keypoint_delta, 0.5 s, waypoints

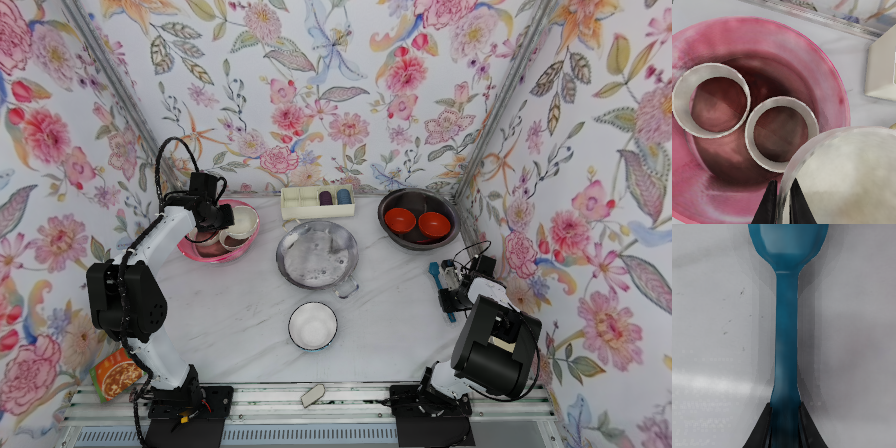R 342 842 387, -5 95 32, 99 0 14, 19. L -356 699 590, -5 84 54, 97 -8 22, 9. Camera 872, 0 77 64, 100 0 0

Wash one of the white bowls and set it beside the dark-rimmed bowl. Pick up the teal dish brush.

R444499518526500507488500499 L554497487521481520538477536
